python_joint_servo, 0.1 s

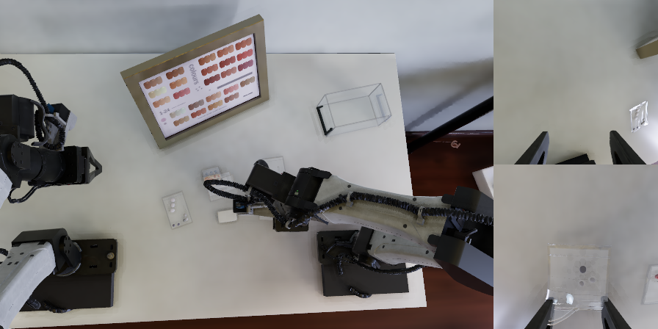R joints 63 80 34 -45 0 -25, 84 -144 18, 0 -1 -100, 100 -3 0, 43. L joints 3 62 37 -59 18 1, 170 265 84, 12 -31 -94, -1 -95 31, 58. Camera 2 1 867, 21 -8 -97, -4 -100 7
right.servo_j([1.104, 1.388, 0.597, -0.785, 0.000, -0.443])
right.gripper.move(0.043)
left.servo_j([0.046, 1.074, 0.640, -1.028, 0.317, 0.023])
left.gripper.move(0.058)

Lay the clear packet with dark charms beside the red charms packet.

right.servo_j([1.104, 1.386, 0.597, -0.785, 0.000, -0.443])
right.gripper.move(0.037)
